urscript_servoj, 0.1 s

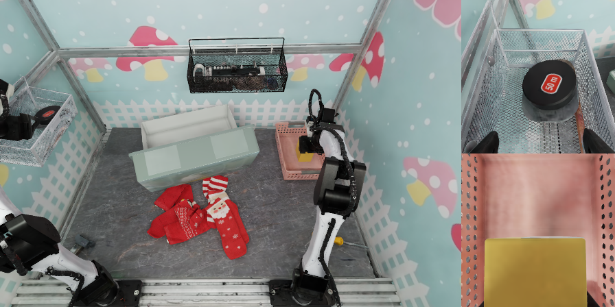R joints -14 124 105 -44 -7 -13, 519 -406 114, 46 1 -89, 2 -100 0, 53. L joints 39 95 120 -61 27 34, 375 514 417, 84 11 -54, -1 -98 -22, 69. Camera -120 -78 881, 62 0 -78, 0 -100 0
servoj([-0.2415, 2.1618, 1.8332, -0.7694, -0.1235, -0.2333]) # right
rq_move(113) # right
servoj([0.6776, 1.6524, 2.0918, -1.0686, 0.4736, 0.5907]) # left
rq_move(68) # left

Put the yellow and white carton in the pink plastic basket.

servoj([-0.2347, 2.2133, 1.7825, -0.7218, -0.1111, -0.2230]) # right
rq_move(129) # right
servoj([0.6772, 1.6540, 2.0878, -1.0736, 0.4779, 0.5883]) # left
rq_move(71) # left
